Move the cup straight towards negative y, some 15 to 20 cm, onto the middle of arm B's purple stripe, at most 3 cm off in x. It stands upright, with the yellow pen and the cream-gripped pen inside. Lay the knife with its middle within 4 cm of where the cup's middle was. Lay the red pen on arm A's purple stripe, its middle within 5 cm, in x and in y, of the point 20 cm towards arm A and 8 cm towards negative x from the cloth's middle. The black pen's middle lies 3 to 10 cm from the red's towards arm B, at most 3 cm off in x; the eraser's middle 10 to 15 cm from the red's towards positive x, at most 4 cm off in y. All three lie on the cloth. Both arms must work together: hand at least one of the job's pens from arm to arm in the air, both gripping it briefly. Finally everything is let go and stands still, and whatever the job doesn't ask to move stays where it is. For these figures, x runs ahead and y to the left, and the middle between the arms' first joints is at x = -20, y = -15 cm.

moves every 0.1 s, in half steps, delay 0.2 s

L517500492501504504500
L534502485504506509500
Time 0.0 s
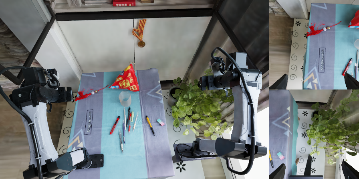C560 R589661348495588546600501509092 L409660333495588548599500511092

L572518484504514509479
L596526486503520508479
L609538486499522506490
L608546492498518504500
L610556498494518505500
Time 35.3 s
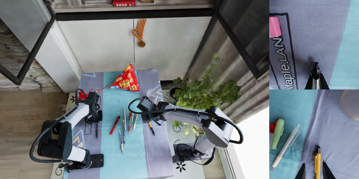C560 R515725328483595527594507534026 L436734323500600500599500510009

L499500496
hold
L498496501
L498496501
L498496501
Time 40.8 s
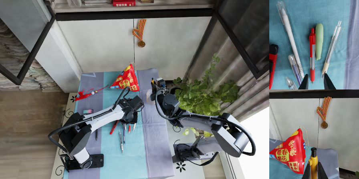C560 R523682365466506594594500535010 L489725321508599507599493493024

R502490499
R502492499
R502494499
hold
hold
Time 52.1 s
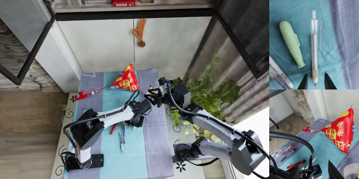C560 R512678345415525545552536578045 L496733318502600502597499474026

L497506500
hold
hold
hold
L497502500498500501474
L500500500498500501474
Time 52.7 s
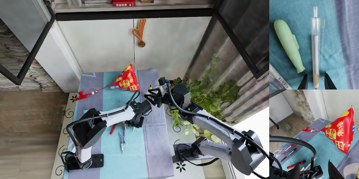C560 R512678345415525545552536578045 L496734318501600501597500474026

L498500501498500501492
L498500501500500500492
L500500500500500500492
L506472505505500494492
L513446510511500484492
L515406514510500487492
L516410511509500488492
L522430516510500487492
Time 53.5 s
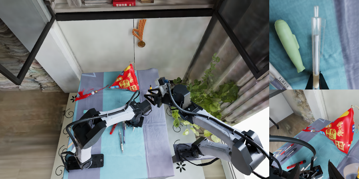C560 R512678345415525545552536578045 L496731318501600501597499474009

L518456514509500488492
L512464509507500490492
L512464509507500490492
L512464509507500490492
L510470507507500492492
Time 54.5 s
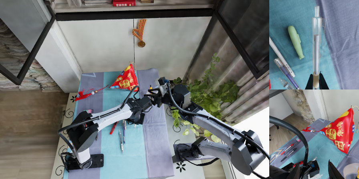C560 R512678345415525545552536578045 L498723320507600505596495474009

L478484507511500494492
L457468512522500489492
L429462508531504482492
L411470514536504481492
L431474524540508480492
L462474533543510478492
L489472533544514475492
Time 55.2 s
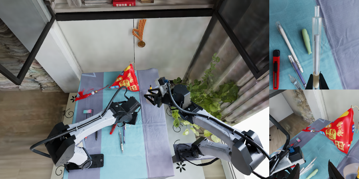C560 R512678345415525545552536578045 L490711321527593526594481471009

L496474528540514473492
L500474530540514473492
L500476530540514473492
L504480529541514475492
L507482530541514475492
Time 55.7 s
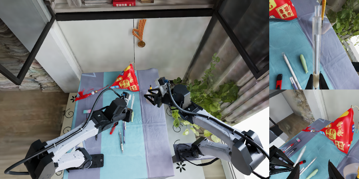C560 R512678345415526545552536578045 L492697331554566553583468455009

L526516538536514478492
L543550548531514482492
R488502507 L543578538518512491492
R472504513503500500500 L532590526509510498492
R447512527 L514566512504506502492
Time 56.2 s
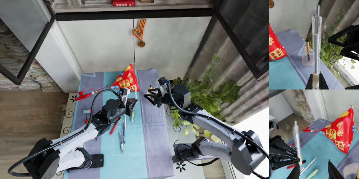C560 R512678345415525545552536578045 L501690342571528565571466438009

R431522534 L500552503498504507492
R434526529499500498500 L490546497494502509492
R446520525 L490540497496502508492
R467512512 L490542497496502508492
R479508505 L490542497496500508492
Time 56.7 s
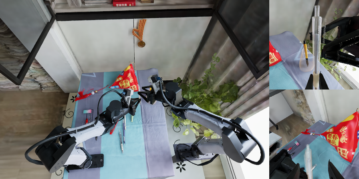C560 R502680351415525546552534578045 L504693344573524564568466435009

R487506500 L493536498496500508492
R487506500 L496520498
R486506498 L498506501
R486506498 L498504501
R490506497
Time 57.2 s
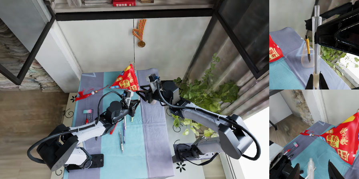C560 R501680352415524547553534578045 L503697343572528563569468435009

R494504499
hold
hold
hold
hold
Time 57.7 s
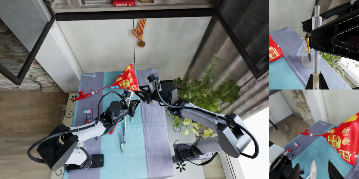C560 R500681352415525546552534578045 L503698343572528563569468436009

hold
R500500500501498502460
R500500500501498502460
R502504499498500501479
R502506499499500498492
R503504500500500497492
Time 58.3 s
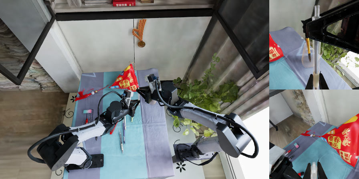C560 R500680352415524546552535578009 L503698343572528563569468435009

R502504499502498499492
R502504499
R502506499
R502504499
R502504499
R502504499
R500504497
R500504497
R500506497
R500504497
R500504497
R500506497
R500506497
R500506497
R500506497
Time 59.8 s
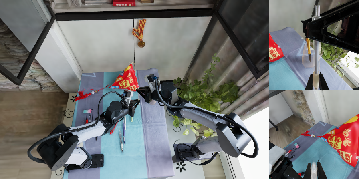C560 R500680352414523546552535578009 L503698343572528564569468435009

R500506497
R500506497
R500504497
R502504499
R502504499
R502504499
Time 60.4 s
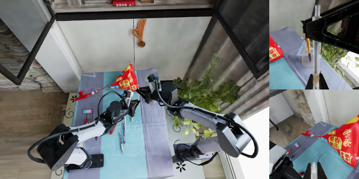C560 R499681352414523545551534579009 L503698343572528563569468435009

R502504499
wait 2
L500498500499500498528
L500498500499500498528
L500498500502500499519
R500488507498506504492
R500486507498506504492
R500488507498506504492
R500486507498504504492 L482488483
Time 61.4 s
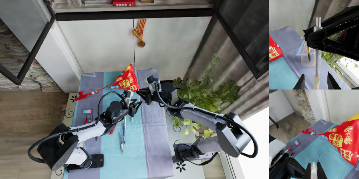C560 R500683351414525544550533580009 L503698343572528563569467436035

R500488507 L466478468
R499486506 L448466454
R498486504 L440458450506500498500
R498486504 L443456467501498504500
R498488504 L451448484497498512500
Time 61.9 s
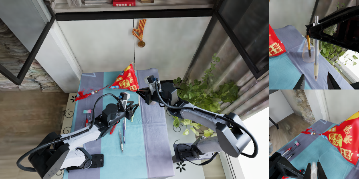C560 R500683351414525545551535578009 L496694337571528564570467437035

R509478506507508500492 L436460490487494527500
R522470509512516496492 L420456490483490535500
R539462523518532487492 L432478468481492539500
R553458538524546482492 L451502451481498542500
R560464547528556477492 L453536447473494545500
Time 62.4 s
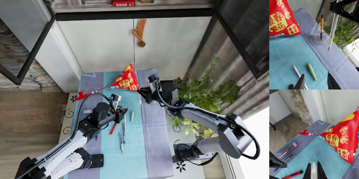C560 R503680353419527552558533574009 L479696329557558558581472448035

R564474552527560473492 L447554452466488548500
R564492560526564471492 L442554459469484548500
R563502565526566471492 L443550460471484549500
R555506557521556475492 L457558475483488535500
R546510545517546475492 L472570493494490522500
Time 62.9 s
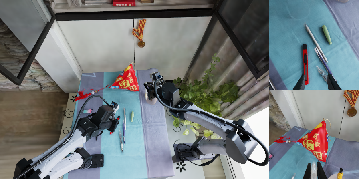C560 R513677362447527580585513552009 L466713314527590535590489457035

R532504526511530482492 L480568497498494511500
R515498514509516488492 L482562493493498508500
R505498506505508494492 L492530499
R497500502504502495492 L496514498
R493500500 L496506498
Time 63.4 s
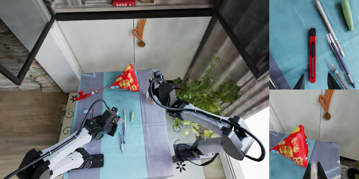C560 R520678368467527590594502534009 L463724313519593532592495460035

R493502500 L497504500
R493502500 L497504500
R496502501 L497502500
L497502500
hold
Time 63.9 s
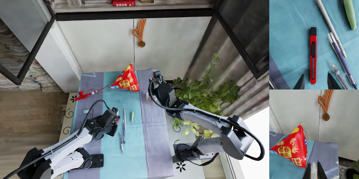C560 R519678368467526591594500534009 L463725313519593532592495460035

hold
hold
hold
R497520500 L494526492492500509500
R497540500 L489548486482500516500
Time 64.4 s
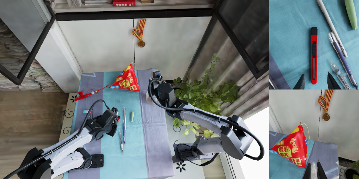C560 R519678368467526591594500534009 L463725313519593532592495460035

R500578497 L489550486480500517500
R507618492492500493492 L494536489486500511500
R508640491488500491492 L499518496494500505500
R510642490488500491492 L500512497495500504500
R510620487491500492492 L500506497
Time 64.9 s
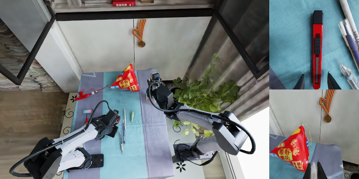C560 R517686370466520592594503534009 L461733310509597521592500460035

R512602486491500492492
R512570486491500492492
R513548488491500492492 L504498502
R513532488494500495492 L504498502
R513530488494500495492 L504498502
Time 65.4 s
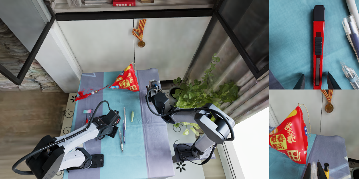C560 R517700369466522591594502535009 L460734310508598519592500460035

R513530488494500495492 L504498502
R513530488494500495492 L504498502
R511522492495500496492 L504498502
R506514495 L504498502
R503506498 L504496502
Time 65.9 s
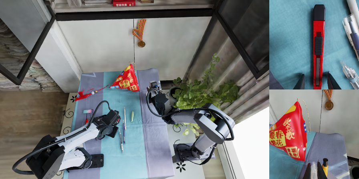C560 R518703368466525591594501535009 L460734310508598519592500460035

R502504499 L502496503
R503502500 L502496503
L502498503
L502498503
L502496503
L502496503
L502498503
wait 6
R499498498500500500522 L500500500500500500464
R499500498500500500522 L500500500500500500464
R500498500500502500515 L500500500500500500488
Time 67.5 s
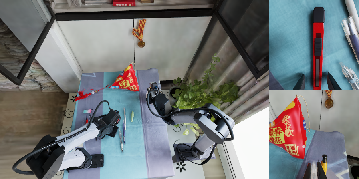C560 R518703368466525591594500535014 L461734310508598520592500460013

L500500500500500500488
L500500500500500500488
R501496502
R509482478 L500480500506500495490
R518466457 L500460500512500489490
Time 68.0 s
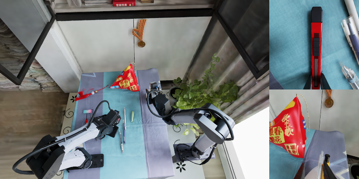C560 R518704368467526591594500535029 L461734310508598520592500460013

R526446431 L508420507512500489490
R529434421506500505500 L511396512508500494490
R533448421504502505500 L514424532502508499490
R533462423504504505500 L508460541500518503490
R523478453502506503500 L501486559496538508490
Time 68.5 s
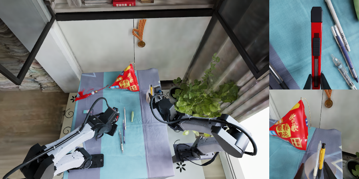C560 R523696354465527589593500537029 L463719313513596525592498460013

R516488481504506502500 L503488578494556509490
R509498498503506500500 L516488605501570504490
R506502498 L523494618505578504490
L520508607501582504490
L516512598498584504490
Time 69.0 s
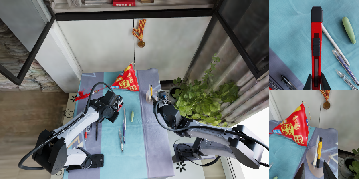C560 R526694348466526590594500535029 L465717333515597520579500438013

L516516588497578502490
L515520584497572502490
L511548554498554501490
L505576526497536500490
L499574506494522499490
